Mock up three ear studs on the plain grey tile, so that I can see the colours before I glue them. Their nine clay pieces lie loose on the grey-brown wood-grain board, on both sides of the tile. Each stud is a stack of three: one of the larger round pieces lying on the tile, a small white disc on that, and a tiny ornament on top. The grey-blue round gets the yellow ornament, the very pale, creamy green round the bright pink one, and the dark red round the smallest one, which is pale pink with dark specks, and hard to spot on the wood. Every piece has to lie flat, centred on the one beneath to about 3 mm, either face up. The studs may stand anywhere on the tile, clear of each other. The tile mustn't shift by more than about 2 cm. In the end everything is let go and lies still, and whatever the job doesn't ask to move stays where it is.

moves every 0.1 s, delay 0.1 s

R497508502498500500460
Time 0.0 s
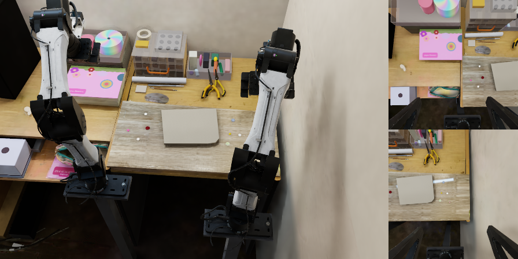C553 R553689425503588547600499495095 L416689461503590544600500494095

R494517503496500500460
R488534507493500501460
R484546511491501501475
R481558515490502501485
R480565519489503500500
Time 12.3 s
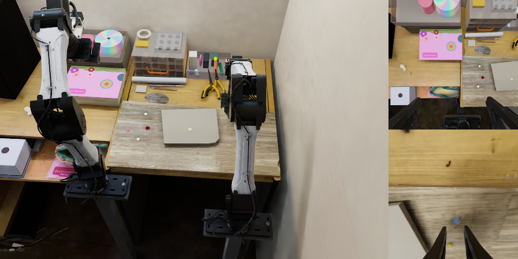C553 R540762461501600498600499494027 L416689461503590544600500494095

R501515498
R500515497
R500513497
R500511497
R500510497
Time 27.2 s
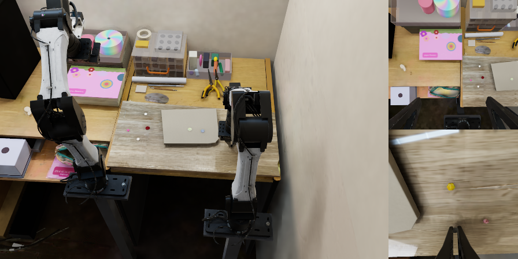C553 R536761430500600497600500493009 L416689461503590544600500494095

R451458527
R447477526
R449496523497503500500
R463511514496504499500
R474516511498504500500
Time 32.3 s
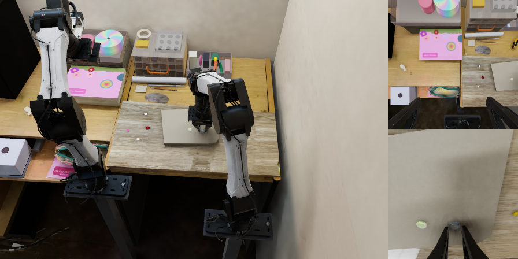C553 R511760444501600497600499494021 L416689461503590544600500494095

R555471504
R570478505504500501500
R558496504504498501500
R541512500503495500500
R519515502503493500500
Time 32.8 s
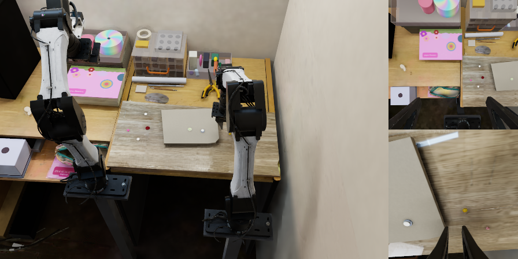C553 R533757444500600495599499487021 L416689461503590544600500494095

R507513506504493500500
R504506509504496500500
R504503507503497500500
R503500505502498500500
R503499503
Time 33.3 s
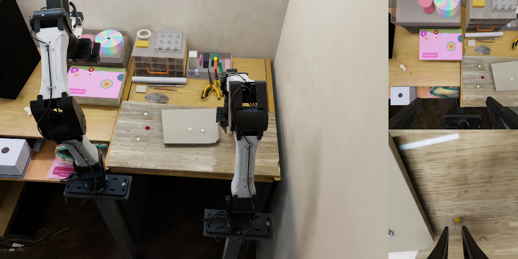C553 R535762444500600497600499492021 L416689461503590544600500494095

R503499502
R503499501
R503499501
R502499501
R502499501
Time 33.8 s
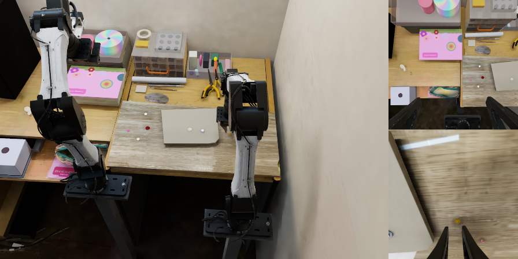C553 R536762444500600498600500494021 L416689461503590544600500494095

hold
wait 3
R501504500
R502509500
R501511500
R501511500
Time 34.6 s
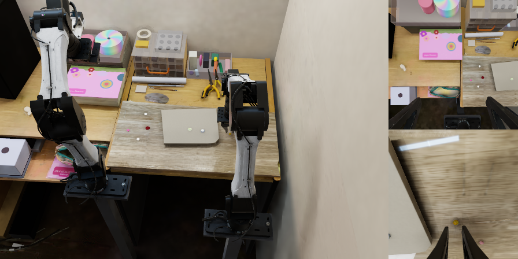C553 R536763445500600499600500494021 L416689461503590544600500494095

R500510500
R500509499
R500506499
R500505500
R500504499
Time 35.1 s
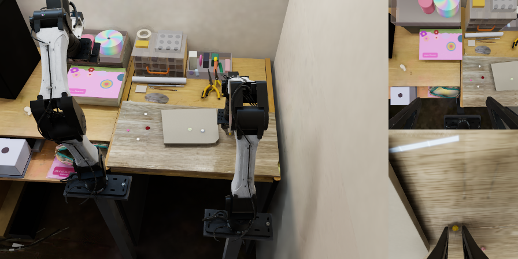C553 R536765445500600499600500494021 L416689461503590544600500494095

R500504499
R500503498
R500503498
R500503498
R500502499
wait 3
R500501500500500500478
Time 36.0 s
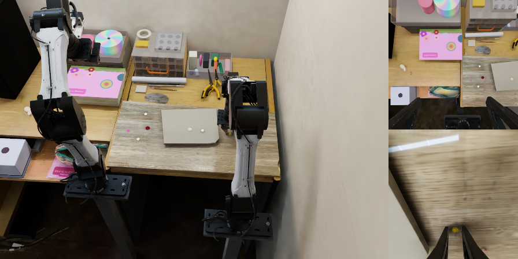C553 R536766444500600498600500494021 L416689461503590544600500494095

R500501500500500500478
R500501500500500500493
R501501500500500499493
R501501499500500499493
R501489499
R501477499
R493463500
R484450502
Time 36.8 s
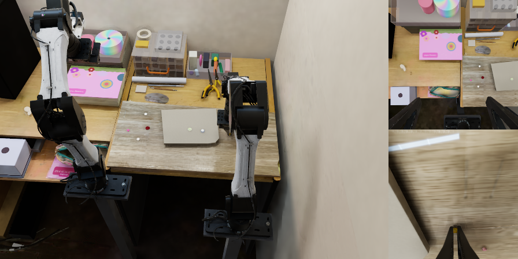C553 R536765444500600497600500494008 L416689461503590544600500494095

R466447505503501500493
R449450503503501501493
R441467500
R442482498502503501493
R458497498501504501493
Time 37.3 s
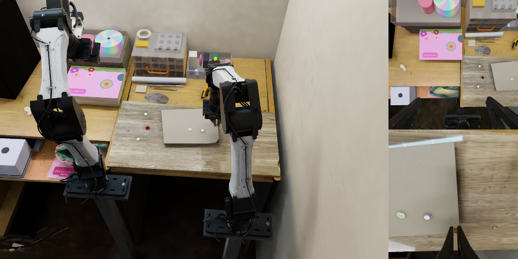C553 R521753445501600498600499498008 L416689461503590544600500494095

R471508500501505501493
R484510504501505501493
R491509505502505501493
R494503504502504502493
R495500502502502501493
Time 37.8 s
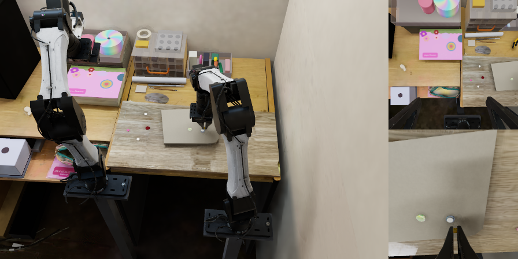C553 R513757445501600497600498495008 L416689461503590544600500494095

R495498502
R495498501
R495498500
R495498500
R496498500
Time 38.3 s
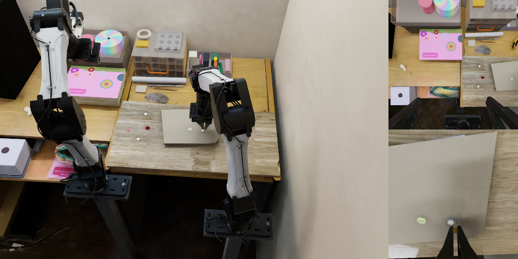C553 R512757445501600498600499494008 L416689461503590544600500494095

R497498500
R498498500
R499498500
R499498500
R499498501
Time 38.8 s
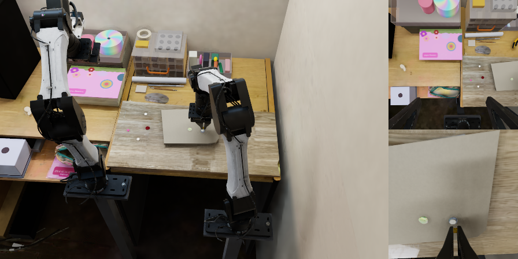C553 R512757445501600498600499493008 L416689461503590544600500494095

R500498501
R500498501
R500498501
R500498501
R500498501
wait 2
R498502500
R496507500
R496509500
R498510499
R500509499
R501508499
R501507498
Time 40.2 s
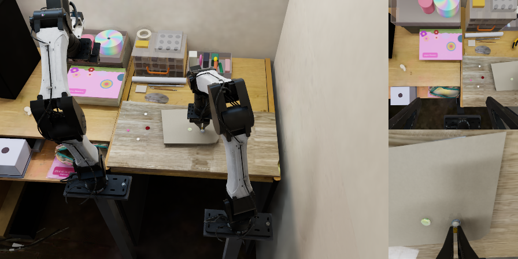C553 R511758445501600500600499494008 L416689461503590544600500494095

R501507497
R501507497
R501507497
R501506498
R500504499
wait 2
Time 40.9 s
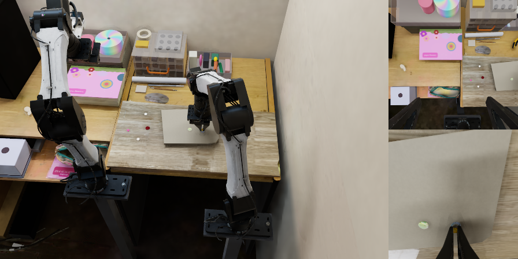C553 R511760445501600499600499494008 L416689461503590544600500494095

hold
hold
R500499501501500501517 L507508499498500500460
R500499501501500501517 L513516498497500500460
R500499500500500500513 L526533495493500500460
L534542494492498501477
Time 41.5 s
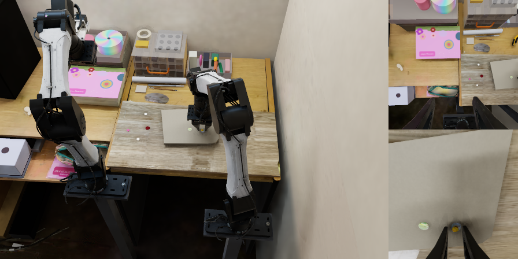C553 R511760445501600499600499494023 L419693460504591541600499491050

R501491499 L542553494491497501488
R500483499 L544559495490495502500
R517476493 L544564497490493502500
R532469489 L544566499490492502500
R555471479 L542571501489491502500
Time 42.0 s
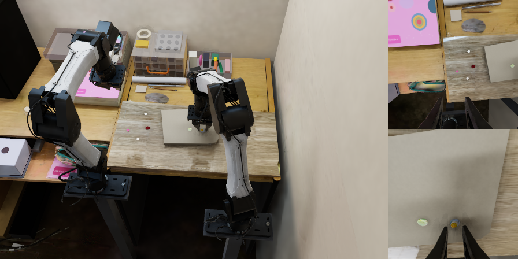C553 R512758444501600497600499493023 L439717455504597522599499486033

R574476470 L542575501489492501500
R576491467 L538573502490492501500
R571503469501495500500 L534570502491493501500
R552514479502493500500 L526559503493494500500
R538519488504492500500 L520551503494495499500
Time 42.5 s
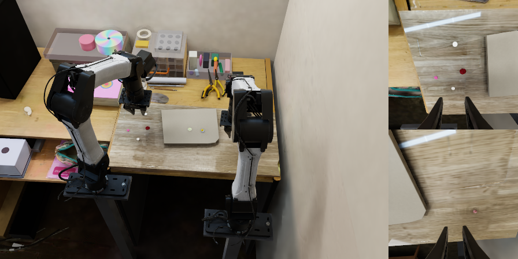C553 R540755431500600495599500487023 L455747453499600504599501490033

R521516499505492499500 L511535502496496498500
R510512506506493499500 L507525501496497498500
R505505509506495499500 L503514498497498499500
R503502507504497499500 L501509496497498500500
R502500504502498499500 L499506495497499501500
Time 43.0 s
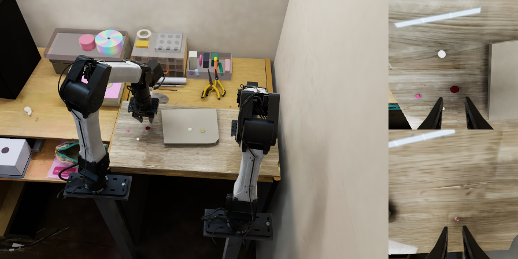C553 R547761429500600497600500491023 L459758455501600501600499492033

R502500502 L497506493497499501500
R502500501 L497506493497499501500
R502500501 L497506492496499502500
L497504493497499502500
L498503495497499501500
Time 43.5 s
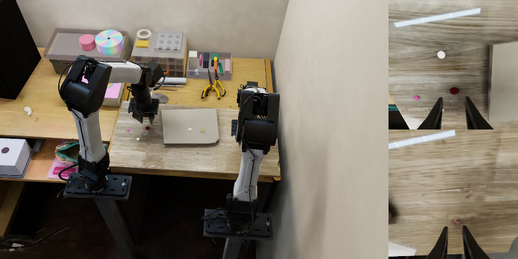C553 R548762430500600499600500492023 L459759455501600500600499493033

L499501496
L499501497
L499501497
L499500498
hold
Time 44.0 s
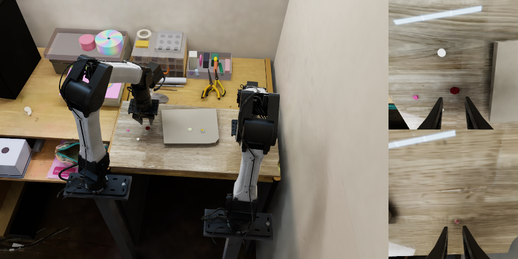C553 R548762430500600499600500493023 L459759454501600499600499494033

hold
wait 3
L501506500
L503513499
L503515499
L503514501
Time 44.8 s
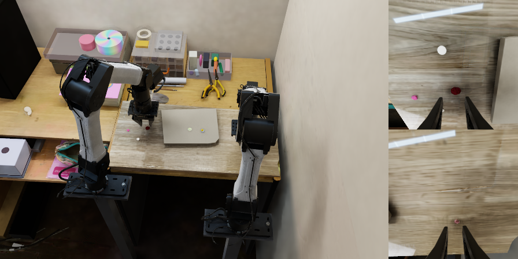C553 R548762430500600499600500493023 L458761452500600497600500494033

L503509505
L504506506503500499500
L503505506503500499500
L503505505
L502504504
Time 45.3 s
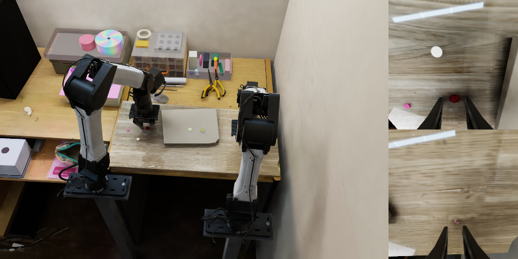C553 R548762430500600499600500493023 L459765452500600497600500494033

L502503504
L501503503
L501503503
L501503503
L501503503
L501503503
L501503503
L501503503
L501502503
L501502503
L501503503
L501502503
L501502503501500500475
L501503503501500500475
L501503502501500500488
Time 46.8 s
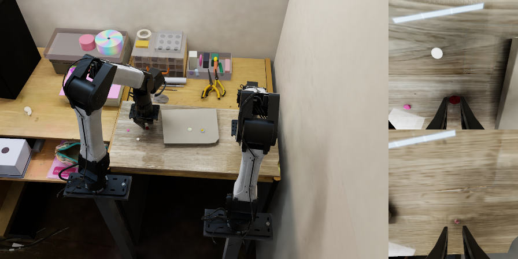C553 R548762430500600499600500493023 L459765452500600498600500494018

L501502501500500500494
L501502501500500500494
L501502501500500500494
L501490501
L501478501
L510464499
L521451499
L541450496
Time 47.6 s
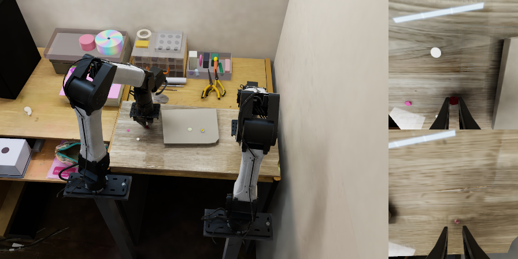C553 R548762430500600499600500493023 L461762453499600497600500493015

L552456491
L555474486
L551494485498496502490
L534511487496495503490
L522516492497495502490
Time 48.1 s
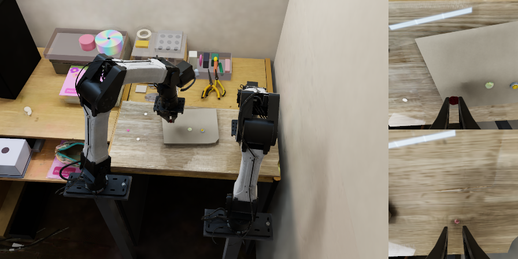C553 R548762430500600499600500493023 L484754450501600500599499489015

L512510499500495500490
L508506504501496498490
L505502504501497498490
L501503502
L499502500
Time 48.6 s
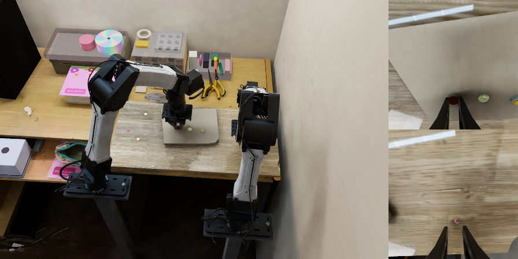C553 R548762430500600499600500493023 L488760449500600499600500493015

L498501499
L497501498
L497502498
L497502498
L497502498
L497502498
L497502498
L497502498
L497502498
L497502498
L497502498
L497502498
L497502498
L497502498
L497502498
L497502498
L498500499499499501514
L500499500499499501510
L499495500499499501508
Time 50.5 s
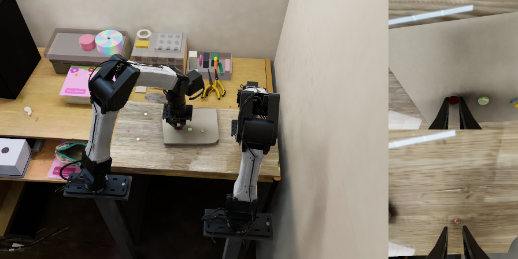C553 R548762430500600499600500493023 L489761449501600499600499493021

L497492500
L497484500
L497477500
L483469509
L468465519
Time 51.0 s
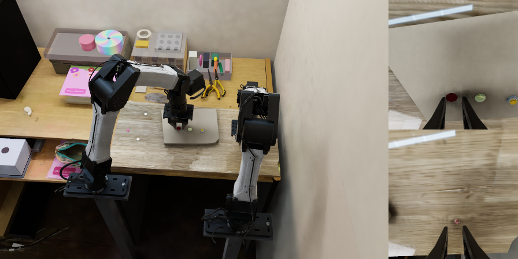C553 R548762430500600499600500493023 L489760449501600499600499493025

L446468532
L434469541
L433479540502503499500
L436491535501506500500
L452504524500508500500
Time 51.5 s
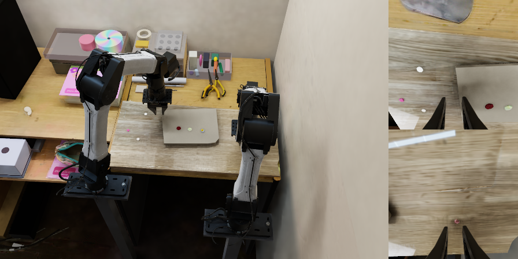C553 R548762430500600499600500493023 L468755464500600498600500500025

L466511518501508500500
L482514510501507500500
L492514505500506500500
L496505503501504500500
L498499503501503500500
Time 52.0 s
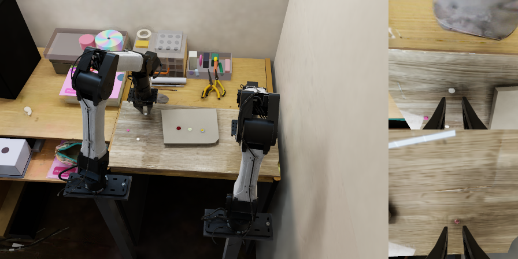C553 R548762430500600499600500493023 L457762469500600497600500496025

L498495502
L498494501
L498494501
L497494500
L497494501
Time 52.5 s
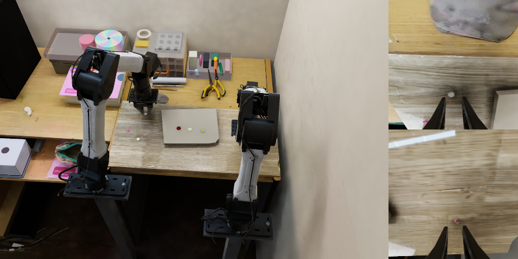C553 R548762430500600499600500493023 L457762469501600498600499494025

L498494501
L498494501
L499494502
L500495503
L500495503
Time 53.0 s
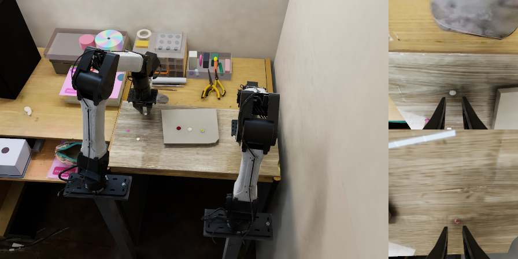C553 R548762430500600499600500493023 L456762469500600497600500493025

L501496502
L500497501
L500497501
L501497501
L500498501
L501498501
hold
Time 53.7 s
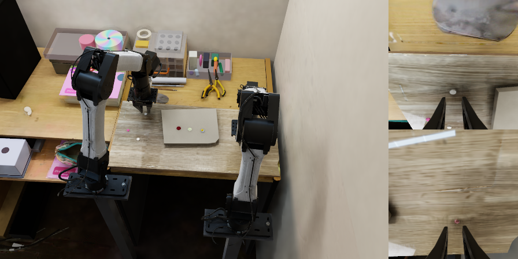C553 R548762430500600499600500493023 L456761469500600498600500493025

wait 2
L499505500
L498510500
L498512500
L498515499
L497515497
L498515496
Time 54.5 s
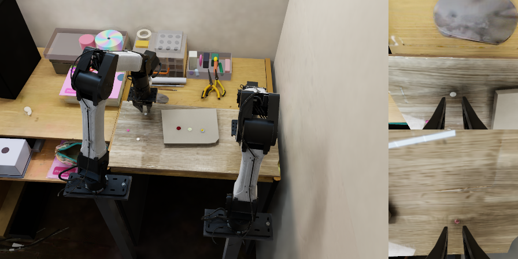C553 R548762430500600499600500493023 L456761470501600500600499494025

L497515495
L497514494
L497514493497500501500
L497514493497500501500
L497513493497500501500
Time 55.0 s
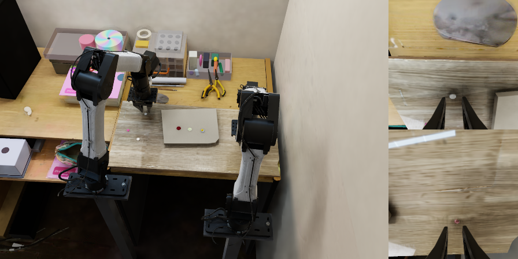C553 R548762430500600499600500493023 L456762471501600500600499494025

L498511495
L499508497
L499507498
L499504498
hold
